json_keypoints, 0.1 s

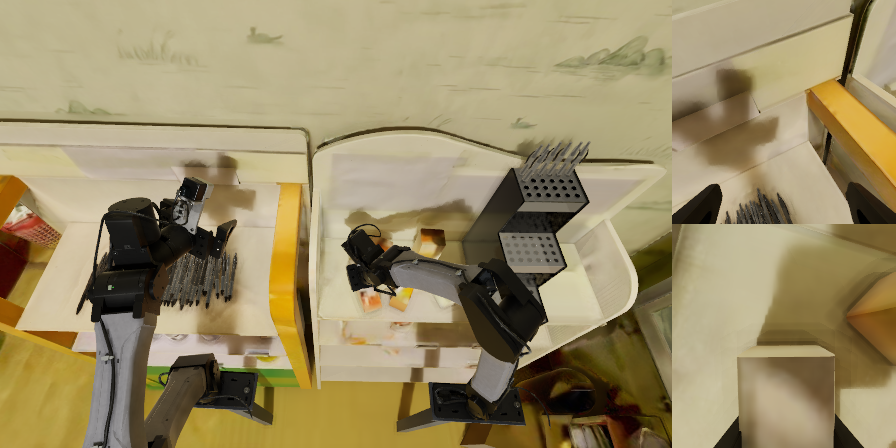R 298 -40 30, 36 13 -92, 32 -95 -1, 47. L 278 284 325, 85 -29 -44, -38 -91 -14, 88. Camera -106 34 910, 54 0 -84, 5 -100 2
{"right": {"points": [255.3, -55.6, 141.2, 287.7, -8.4, 30.6, 309.2, -71.4, 30.1]}, "left": {"points": [175.9, 318.4, 378.4, 257.0, 234.4, 317.8, 298.3, 333.1, 332.4]}}

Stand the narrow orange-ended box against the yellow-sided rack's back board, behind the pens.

{"right": {"points": [250.2, -58.7, 166.7, 286.3, -32.4, 54.8, 292.2, -53.0, 53.9]}, "left": {"points": [168.8, 308.8, 381.9, 247.6, 211.2, 342.6, 299.6, 300.0, 372.7]}}
